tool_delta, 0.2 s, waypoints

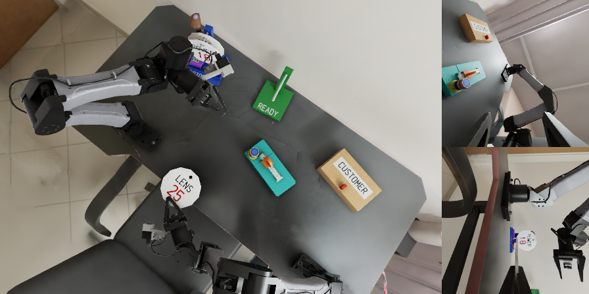R -167 907 1, -35 -1 93, 1 -100 -1, 2. L 2 713 241, 76 16 -63, -12 -92 -37, 59. Camera 952, 0 98 19, 100 0 0

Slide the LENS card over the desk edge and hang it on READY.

R512531480501509493498 L500500500500500500501
